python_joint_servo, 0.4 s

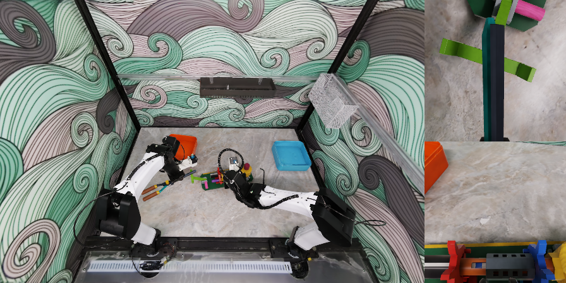R joints 56 88 47 1 37 27, 306 -36 138, 85 17 -50, 19 -98 0, 16. L joints -13 86 70 -65 12 45, 271 204 137, 10 -23 -97, -86 -51 3, 12. Camera -135 54 887, 65 0 -76, 1 -100 1
right.servo_j([0.974, 1.541, 0.818, 0.024, 0.644, 0.476])
right.gripper.move(0.016)
left.servo_j([-0.224, 1.506, 1.215, -1.143, 0.202, 0.781])
left.gripper.move(0.012)

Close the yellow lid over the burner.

right.servo_j([0.838, 1.720, 1.155, -0.384, 0.412, 0.488])
right.gripper.move(0.014)
left.gripper.move(0.000)
